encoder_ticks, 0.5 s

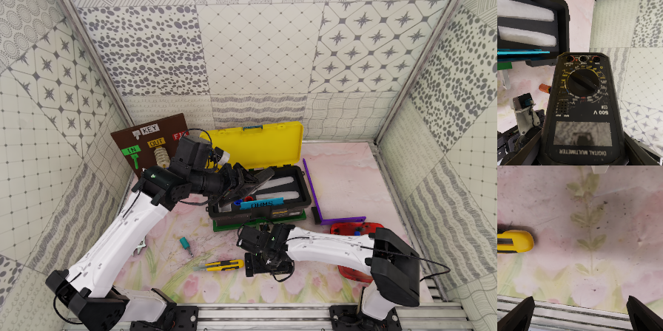R joints 66 97 68 -54 0 60, 127 -9 70, 3 10 -99, 10 -99 -9, 92. L joints -32 79 91 -55 32 -58, 256 44 343, 24 -79 -57, 9 -56 82, 66. Camera -107 29 895, 62 2 -78, 0 -100 -2
2803,3154,2819,1433,2049,2735,92,1683,2948,3087,1422,2409,1387,66

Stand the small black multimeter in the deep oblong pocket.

2825,3292,2974,1425,2035,2748,92,1699,3022,3209,1305,2396,1267,25
